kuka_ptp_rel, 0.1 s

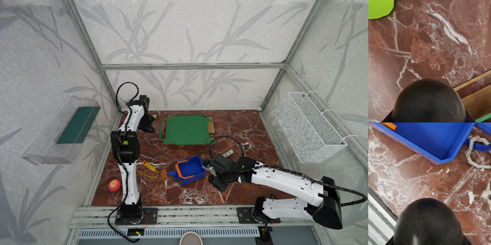R joints 59 69 53 -59 2 8, 131 -96 120, 16 22 -96, 78 -63 -1, 57. L joints -2 127 119 -71 -4 -66, 477 301 118, 19 6 -98, 89 -42 15, 59. Camera -133 63 882, 65 0 -76, -1 -100 -1

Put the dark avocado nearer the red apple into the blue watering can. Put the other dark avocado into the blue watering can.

R: PTP_REL {A1 -0.05, A2 2.39, A3 3.16, A4 -1.44, A5 0.27, A6 2.01}
R: GRIP(52.8)
L: PTP_REL {A1 -0.97, A2 -3.06, A3 -3.72, A4 0.44, A5 -0.48, A6 0.85}
L: GRIP(54.3)
